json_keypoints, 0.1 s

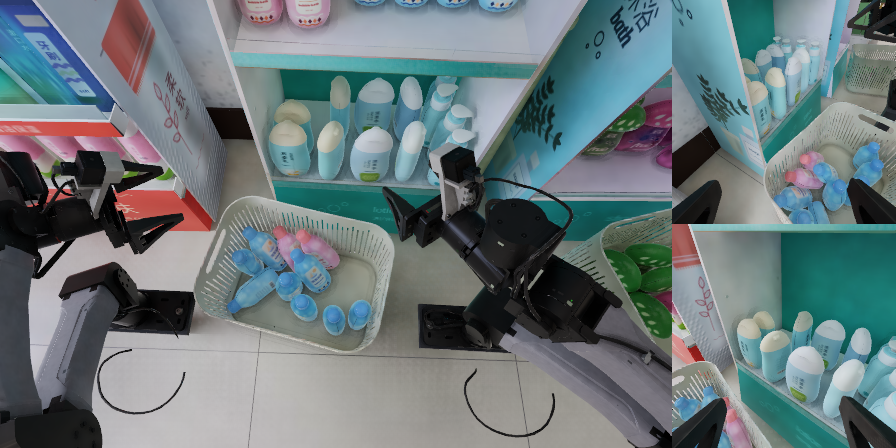R 181 -165 430, 80 56 -21, 58 -82 0, 85. L 150 216 405, 51 -81 -29, -85 -53 -1, 91. Camera -99 -64 905, 39 2 -92, 5 -100 0
{"right": {"points": [85.2, -232.5, 455.4, 150.6, -121.8, 429.6, 211.3, -207.7, 429.6]}, "left": {"points": [88.5, 312.9, 439.7, 102.4, 186.2, 404.3, 196.7, 245.0, 405.5]}}

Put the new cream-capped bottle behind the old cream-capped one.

{"right": {"points": [70.1, -250.0, 460.1, 115.6, -131.9, 421.3, 191.5, -214.1, 421.5]}, "left": {"points": [88.5, 312.9, 439.6, 102.0, 185.9, 404.3, 197.0, 245.1, 405.4]}}
